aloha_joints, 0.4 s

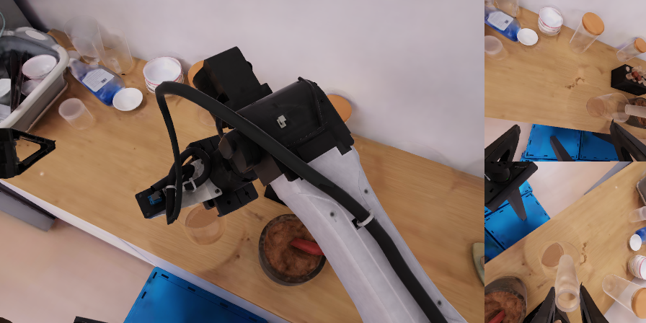R joints 43 114 131 -86 -22 -86, 267 107 281, -3 51 -86, 73 60 34, 24. L joints 50 89 102 -87 43 40, 278 385 310, 65 -27 -71, -5 -95 31, 92. Camera 102 9 703, 47 9 -88, 19 -98 0
[0.867, 1.552, 1.775, -1.511, 0.748, 0.698, 1.00, 0.752, 1.991, 2.287, -1.505, -0.389, -1.498, 0.26]

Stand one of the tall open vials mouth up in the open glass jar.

[0.867, 1.552, 1.775, -1.511, 0.748, 0.698, 1.00, 0.776, 2.036, 2.268, -1.497, -0.373, -1.461, 0.14]
